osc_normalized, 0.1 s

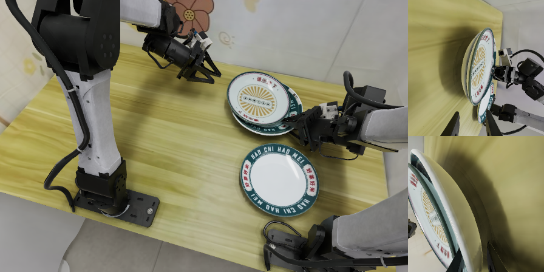R 317 -146 24, 42 65 -63, -36 -52 -77, 25. L 375 84 95, 1 -87 -48, -3 -48 87, 29. Camera -79 -13 551, 49 14 -86, 26 -97 0

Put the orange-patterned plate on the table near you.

[0.000, 0.000, -0.002, 0.000, 0.000, 0.000, 0.56, 0.000, 0.000, 0.000, 0.000, 0.000, 0.000, 0.35]
